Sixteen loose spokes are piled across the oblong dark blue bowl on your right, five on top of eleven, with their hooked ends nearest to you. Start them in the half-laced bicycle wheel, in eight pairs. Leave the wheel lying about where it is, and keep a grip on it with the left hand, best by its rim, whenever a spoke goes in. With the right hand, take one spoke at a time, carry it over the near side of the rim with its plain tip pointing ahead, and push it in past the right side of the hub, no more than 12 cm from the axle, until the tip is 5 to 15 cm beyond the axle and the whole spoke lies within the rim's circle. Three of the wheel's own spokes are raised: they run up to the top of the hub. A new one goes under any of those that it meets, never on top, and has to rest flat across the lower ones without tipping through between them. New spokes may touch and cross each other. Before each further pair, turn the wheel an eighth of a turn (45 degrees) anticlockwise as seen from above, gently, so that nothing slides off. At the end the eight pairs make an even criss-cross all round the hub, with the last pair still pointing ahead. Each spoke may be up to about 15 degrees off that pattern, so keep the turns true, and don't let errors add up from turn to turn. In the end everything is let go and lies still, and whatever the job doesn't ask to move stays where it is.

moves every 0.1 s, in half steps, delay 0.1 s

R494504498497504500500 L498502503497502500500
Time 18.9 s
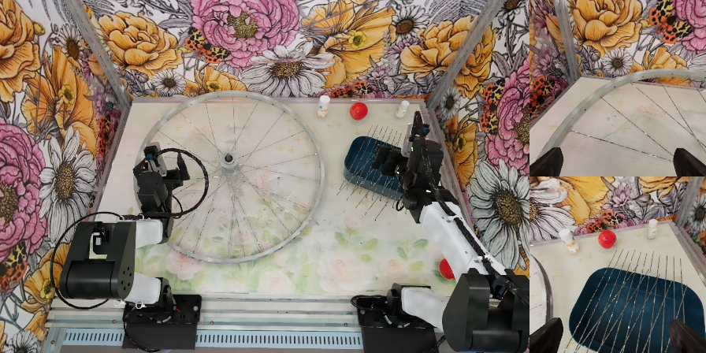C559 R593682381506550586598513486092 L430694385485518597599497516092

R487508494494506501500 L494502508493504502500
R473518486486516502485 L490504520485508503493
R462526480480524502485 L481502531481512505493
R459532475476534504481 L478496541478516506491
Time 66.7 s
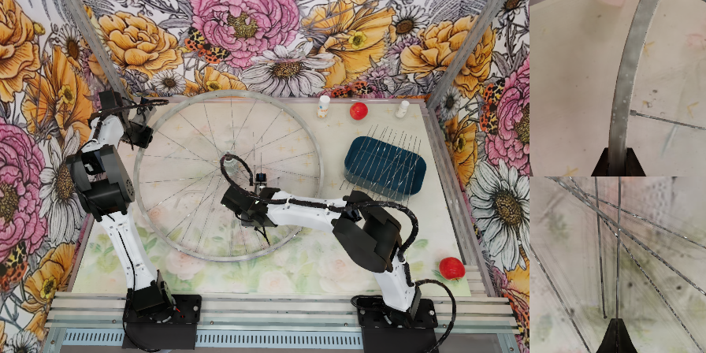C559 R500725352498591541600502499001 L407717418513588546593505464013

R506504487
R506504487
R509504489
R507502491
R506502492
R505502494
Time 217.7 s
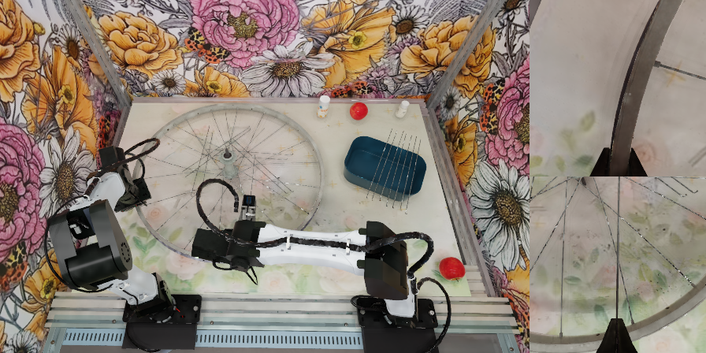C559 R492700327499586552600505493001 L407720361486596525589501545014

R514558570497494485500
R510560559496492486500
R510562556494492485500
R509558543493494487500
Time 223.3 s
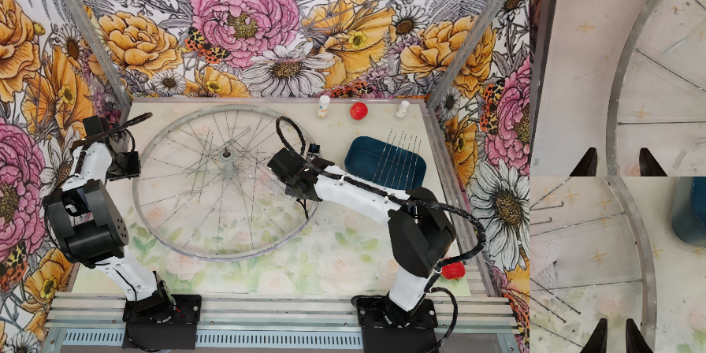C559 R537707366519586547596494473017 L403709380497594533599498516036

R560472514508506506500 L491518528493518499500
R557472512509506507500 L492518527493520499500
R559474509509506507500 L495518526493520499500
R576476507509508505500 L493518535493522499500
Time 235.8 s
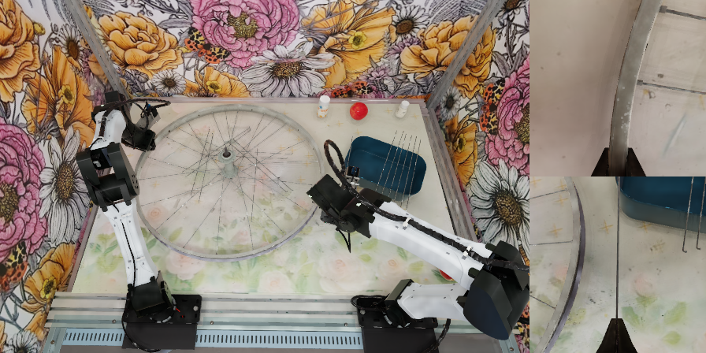C559 R554700345514585550597498475001 L407727416518595526593493464013

R440510447491490495500
R441510449491490495500
R440510447492490494500
R458510459492494494500
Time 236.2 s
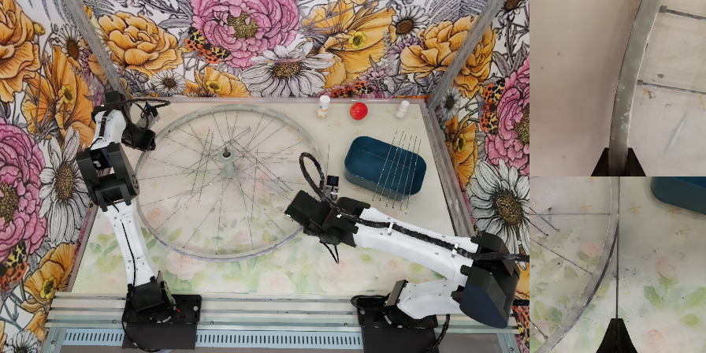C559 R541699337509587549599499484001 L407727416518595526593493464013

R458512459492496494500
R457510458493496492500
R443512450493492492500
R455512460493494492500
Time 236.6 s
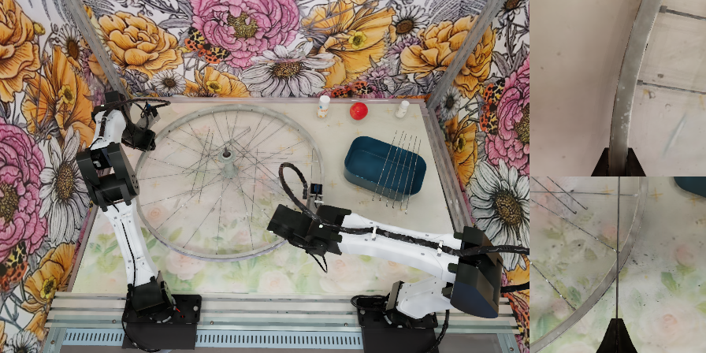C559 R531699330506587548599499490001 L407727416517595526593493464013

R460512461493498492500
R458512459495500491500
R446512450495500491500
R459516455495500491500
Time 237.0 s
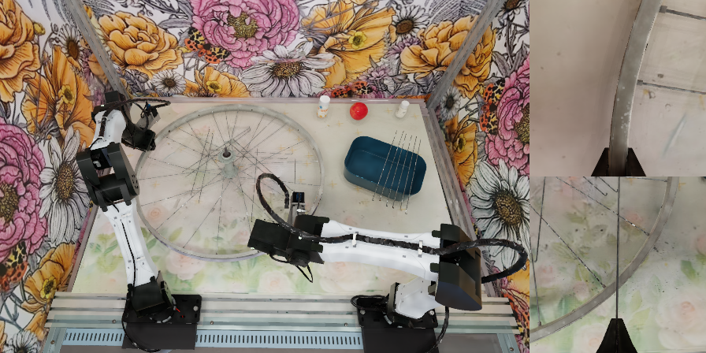C559 R520698324503588547600499494001 L407727416517595526593493464013

R462514458496502492500
R462514458497504490500
R453514456497504490500
R447518448499504489500
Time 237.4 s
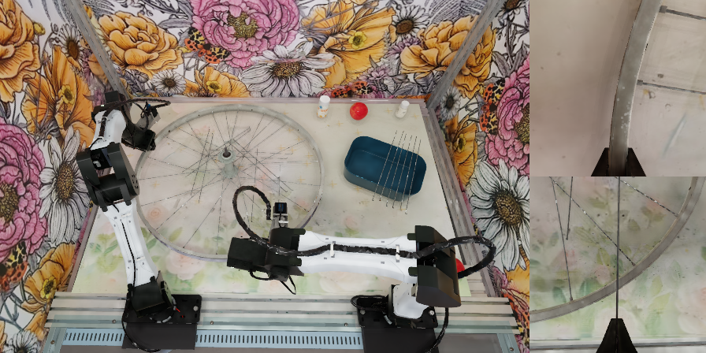C559 R510698317502588547600501495001 L407727416517595526593493464013

R453520450498506486500
R465518460498506486500
R473520469498504486500
R483522476500504484500
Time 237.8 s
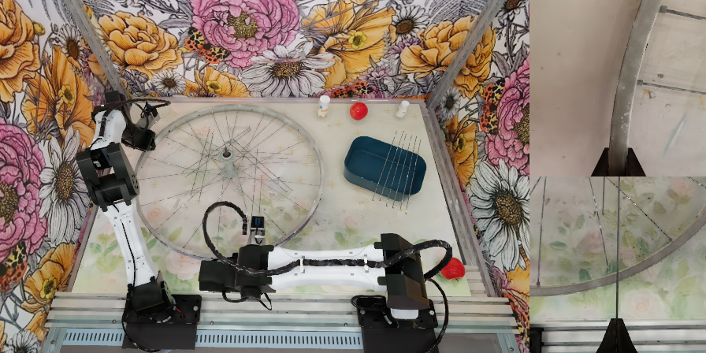C559 R498698309501589546600502495001 L407727416517595526593493464013

R493522505500504484500
R503522528500502484500
R519522560500502484500
R523522584501502486500
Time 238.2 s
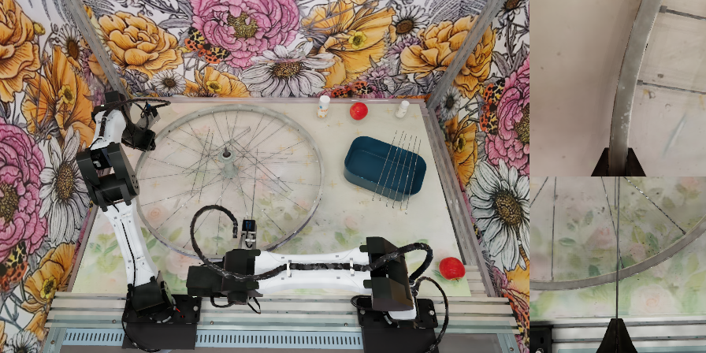C559 R494698309502589546600501494001 L407727416517595526593493464013

R520522597501500486500
R515524575501496488500
R513530571500492487500
R512536573500492487500
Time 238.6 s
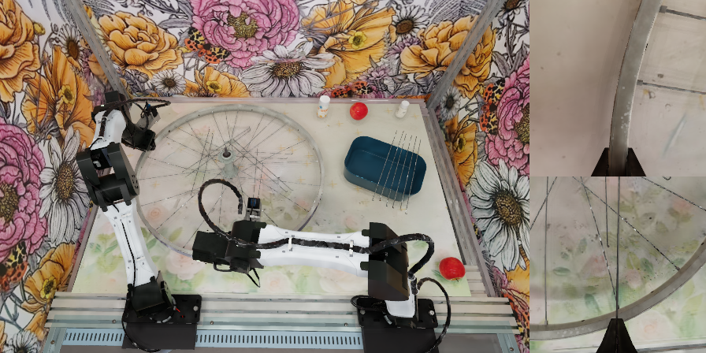C559 R495698323504588546599501490001 L407727416517595526593493464013

R514542585500492487500
R517544572498494486500
R517552566497492485500
R514558557497492485500
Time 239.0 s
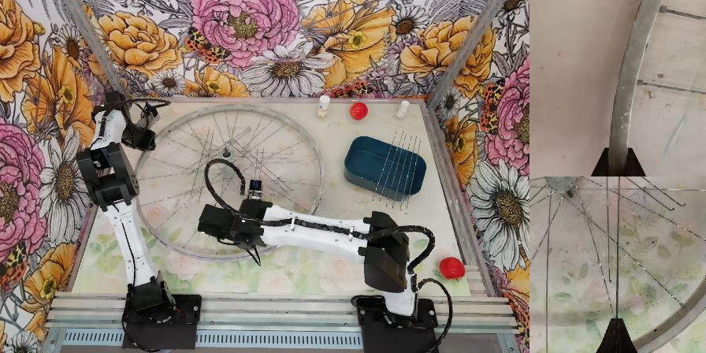C559 R496698335503588548599502490001 L407727416517595526593493464013

R512560555496492486500
R515556545493494487500
R514554534493494487500
R511556524491494488500
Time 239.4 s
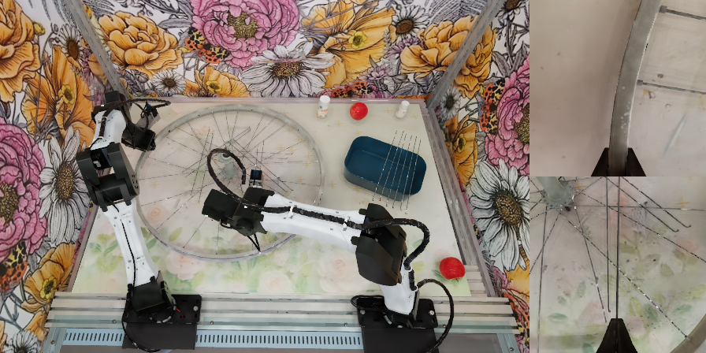C559 R497701343504587549600500491001 L407727416517595526593493464013

R509556517491494488500
R510556516492494491500
R513554513490496490500
R513554513490496490500
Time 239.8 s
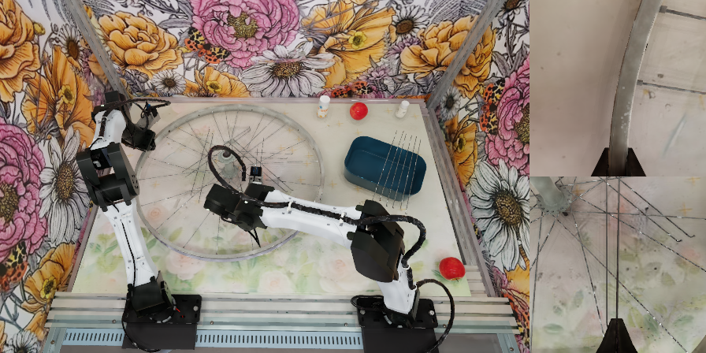C559 R497704347505587549600499492001 L407727416517595526593493464013

R511548506490496490500
R511550506490496490500
R511552506489496491500
R512550504489496491500
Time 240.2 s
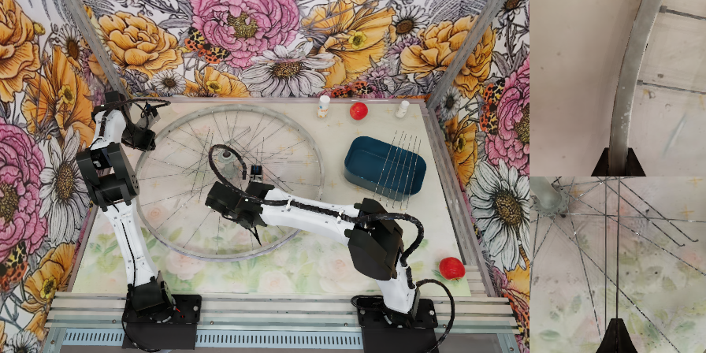C559 R497705349505587549600499492001 L407727416517595526593493464013

R513548503489496491500
R512546497490496490500
R512546494490496490500
R513546493490498490500
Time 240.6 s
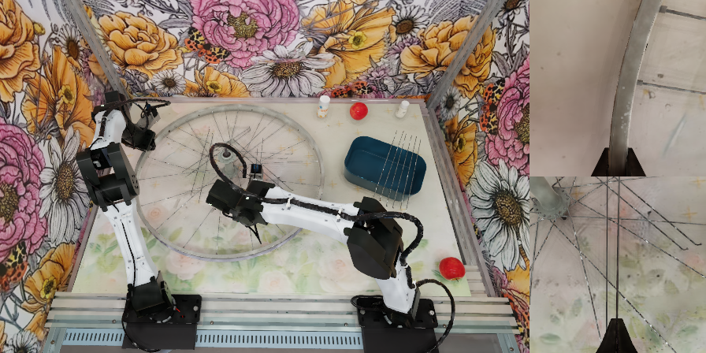C559 R497706350504587549600500493001 L407727416517595526593493464013

R515546494490498490500
R512540494490498490500
R508524496494498495500
R503506500
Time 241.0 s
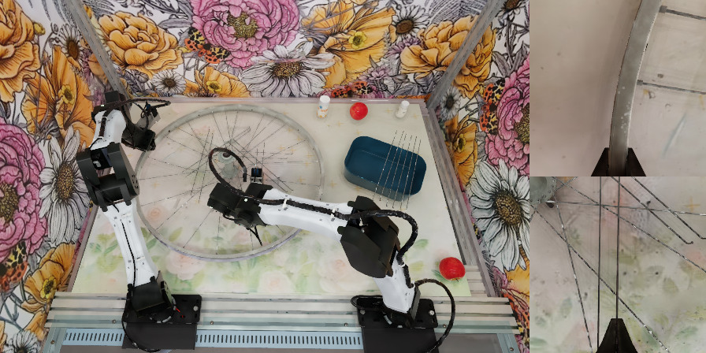C559 R499711349507589545600495493001 L407727416517595526593493464013

hold
R499492502
R499492502
R499492502
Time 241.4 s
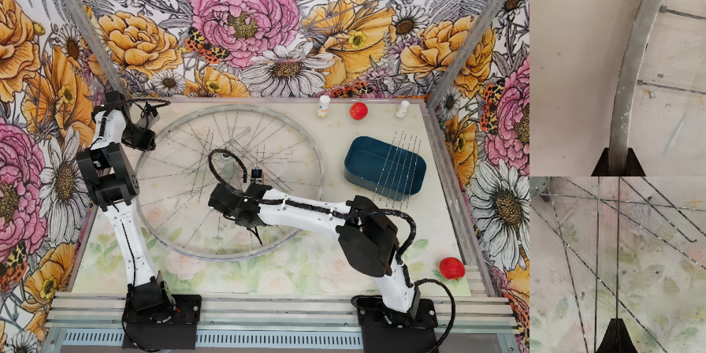C559 R499712349508589544600494494001 L407727416517595526593493464013

R499492502
R499492502
R499492502
R499492502
R499492502
R499494502
R499494502
R499494502
R500494500
R500494500
R500494500
R500494500
R500496500
hold
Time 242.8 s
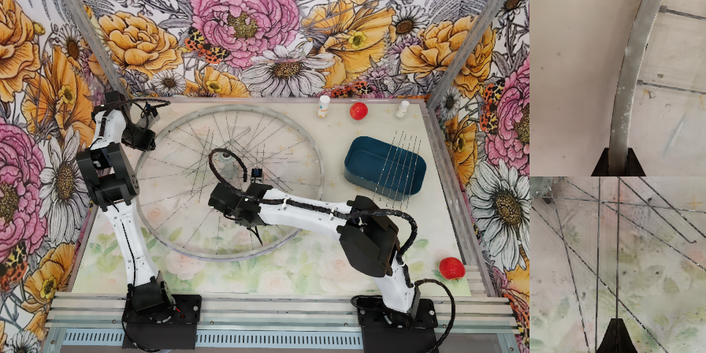C559 R499712349507589545600495494001 L407727416517595526593493464013

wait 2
R500504500
R498508499
R498514499
R498520499
R500522497500500497514
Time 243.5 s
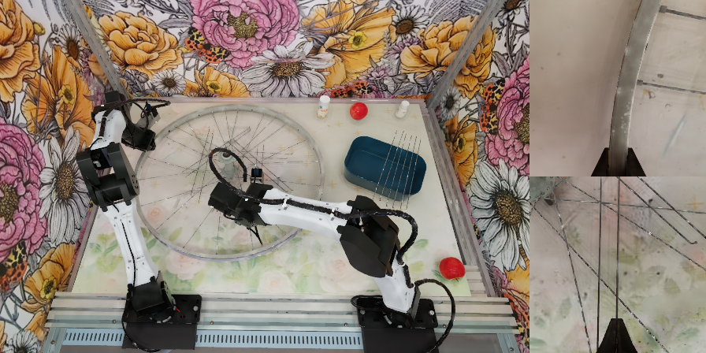C559 R498712349506589545600496494001 L407727416517595526593493464013

R501520496500500497507
R501520496498500496506
R504520495
R504518495
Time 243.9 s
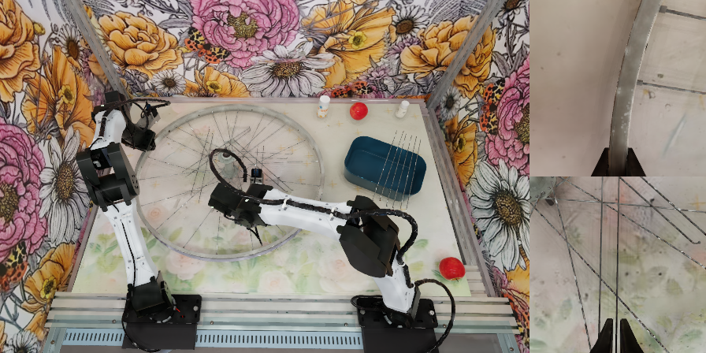C559 R498712349506589545600496494009 L407727416517595526593493464013

R504518495
R504518495
R504518495
R502514497
R500510497
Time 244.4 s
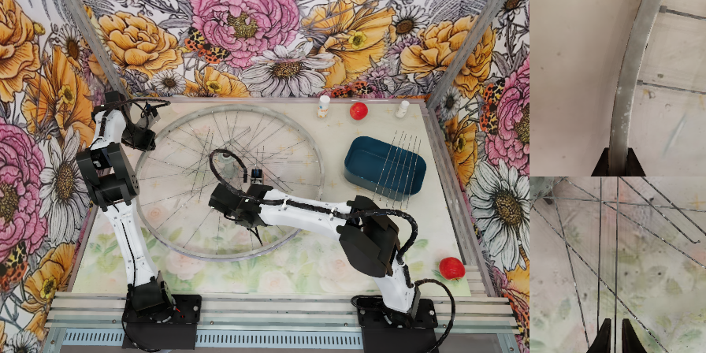C559 R499713349506589545600496494011 L407727416517595526593493463013

R500498500
R499484502
R499460507
R497436510
R518436519503504500500
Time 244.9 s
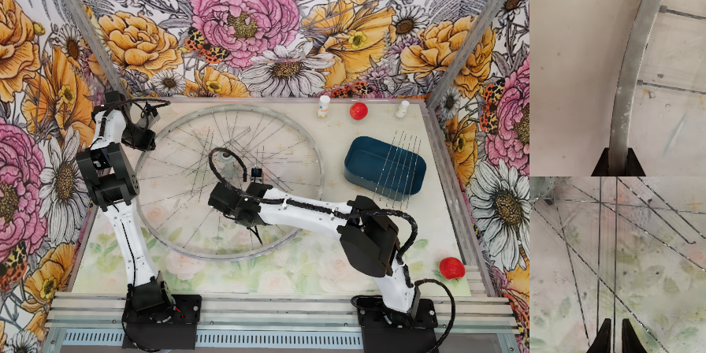C559 R498710349507589545600496494011 L407727416517595526593493463013

R543446526501506498500 L498498499503500500500
R574464535501510496508 L498496496503498500500
R589464542504512498508 L496496492504496501500
R592464542506510499500 L499492489506496499500
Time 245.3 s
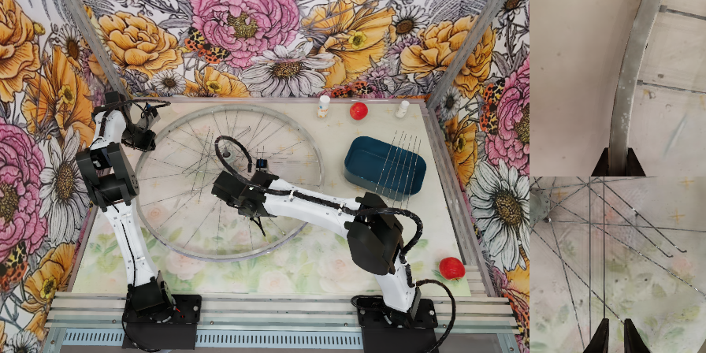C559 R504706354510589544599495489016 L407727416517595527593494463013

R565468533509506502500 L499494489
R560470534510504503500 L497494488501492498500
R563472537510506503500 L495496481501490498500
R578470541510508503500 L493496474500488497500
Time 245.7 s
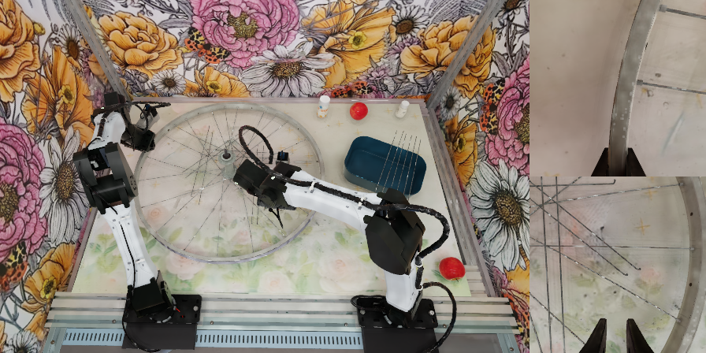C559 R516705358513589544598493484018 L407725415516594531593496463013

R561468535510506503500 L493498477500488497500
R559466531512506504500 L493498477500488497500
R562468528512504504500 L491500473498486496500
R577470528510506503500 L490500467498484496500
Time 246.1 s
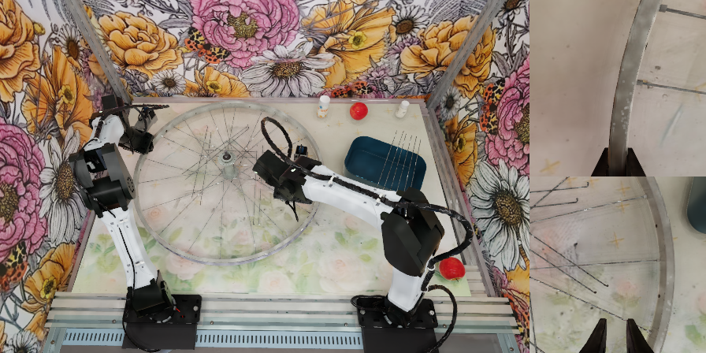C559 R528704362516588544597494478018 L406724412514593533594498466013

R562470528510506503500 L491500475498486496500
R560470524510506503500 L491502470498484496500
R561474520510504503500 L490502467498482496500
R579476516510506500500 L490502461498480496500
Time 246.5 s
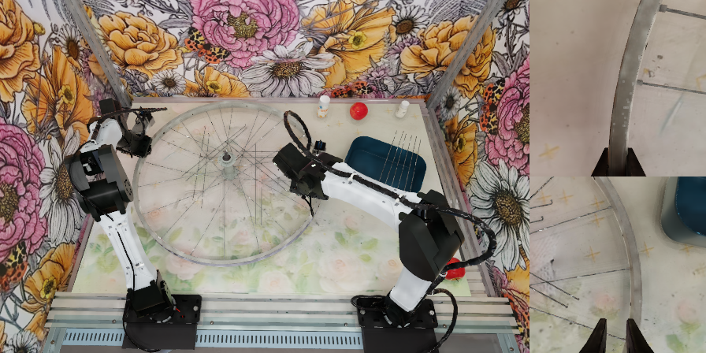C559 R539703365518587545596494472018 L405724409513593535595498470013

R566474516509506502500 L491502470497482498500
R563474517510504503500 L492502468495482496500
R566478513510504503500 L490504464497480495500
R582484509512506501500 L488504457498476496500
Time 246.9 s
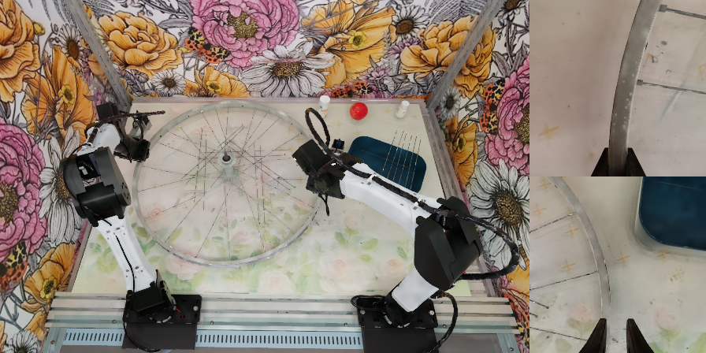C559 R551702366521587545594494467018 L404724405511593536597498475013

R561480510510504503500 L490504464497478495500
R557484509510502503500 L491504463497476495500
R558490510510502503500 L492504461498476496500
R578498505508504503500 L491502453498472496500
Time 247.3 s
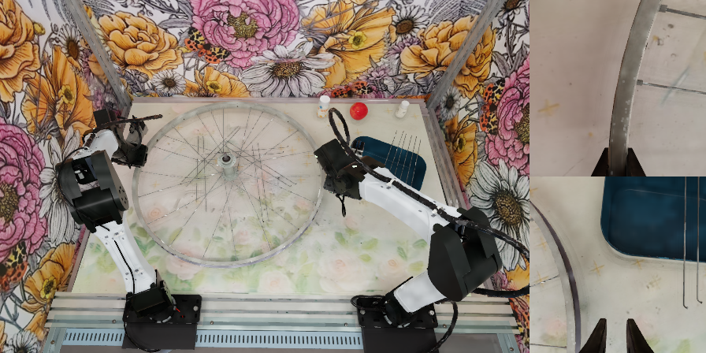C559 R563702366524585546592494462018 L403724400509593536598498482013

R553494506508500503500 L491502463498476496500
R549496508509498505500 L494504459498474496500
R551502510511498506500 L494504452498470496500
R568512505511500506500 L493504441498466496500
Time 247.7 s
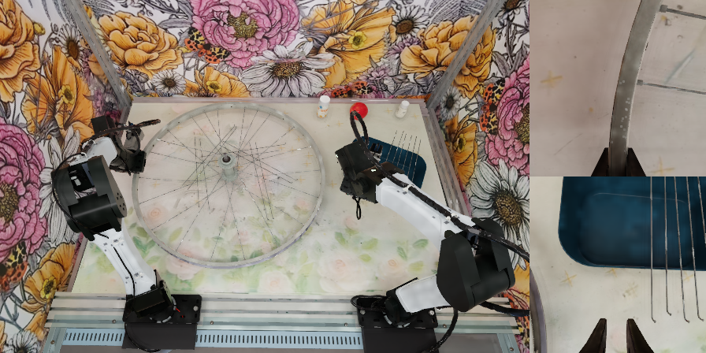C559 R575704365527585545590494458018 L402723393505593537599499490013

R555504508511500506500 L494504449498470496500
R529504515511496506500 L497506442499464494500
R511508521511492506500 L500506429499458494500
R506510518511492506500 L502504430499460494500
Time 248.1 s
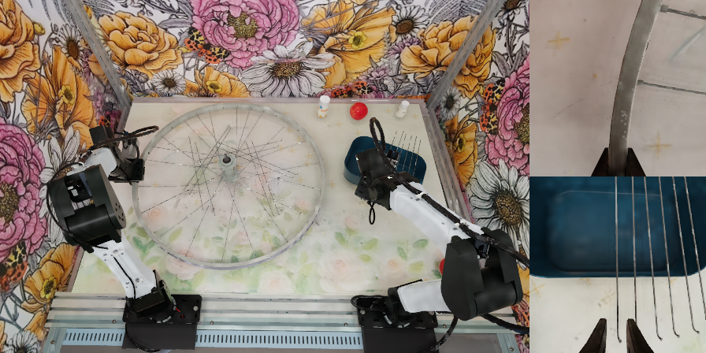C559 R585708363528585545589494454018 L402723384500593537600499502013

R503504515509494505500 L503504434499460494500
R495494516509494505500 L505506442499462494500
R492486519509494505500 L508508445501462496500
R492486517509496505500 L509506446501462496500
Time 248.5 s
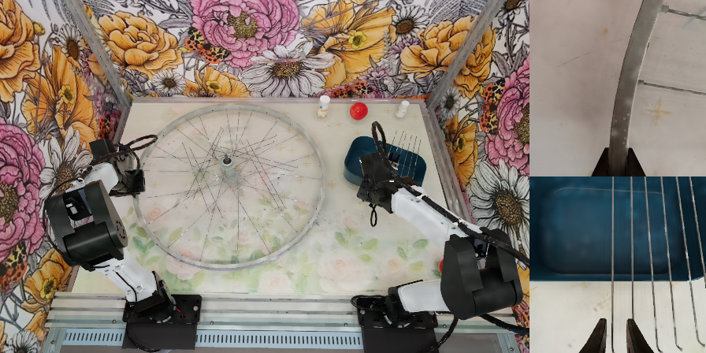C559 R587711364527585546589495455018 L403723373495593536599499516013

R494488513508496503500 L510508449501462496500
R496488512508496503500 L510508452501462496500
R495490509505496504500 L508508458501464496500
R497490508 L509508466501468496500
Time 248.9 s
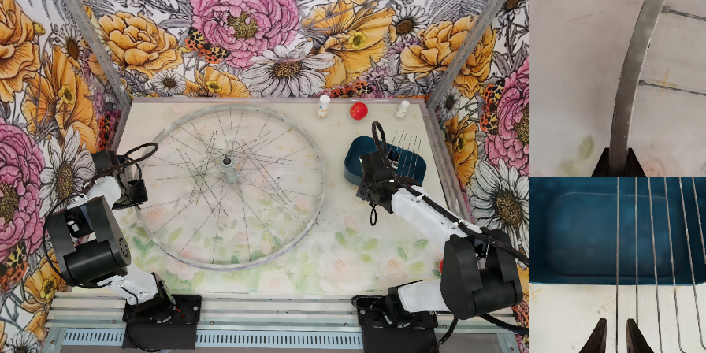C559 R586710365526584547590497456018 L405723364491593534596499529012

R498492503 L506508479501474496500
R499494502 L505510484499476494500
R500494503 L505512484499476494500
R500496503 L506512482499476492500
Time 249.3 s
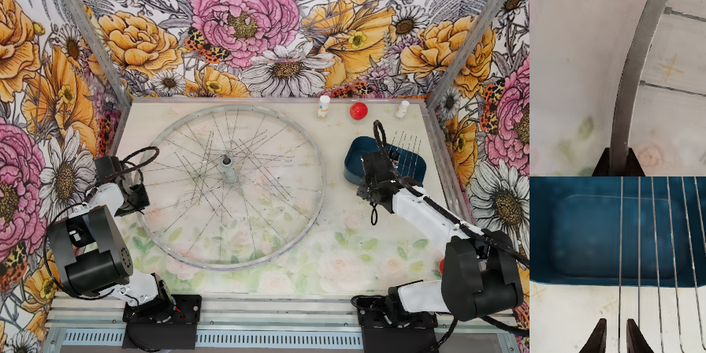C559 R586710365525584548590498457018 L406723360489594533594498535012

L506512482499476492500
L507512485499478492500
L506510489499480492500
L505510491501480493500
